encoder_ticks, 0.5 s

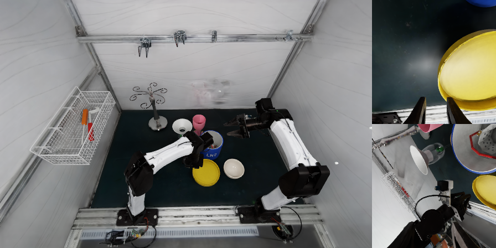R joints 2 91 94 -71 -59 50, 321 -149 302, 16 86 -48, -48 -36 -80, 49. L joints -53 108 94 -77 0 -43, 212 26 123, -1 0 -100, -17 -98 0, 27. Camera -131 64 888, 64 -1 -77, -2 -100 0
2068,3083,3120,1239,1374,2614,49,1447,3278,3119,1172,2049,1558,27

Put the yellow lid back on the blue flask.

2068,3083,3120,1239,1374,2614,50,1442,3284,3084,1214,2049,1551,28
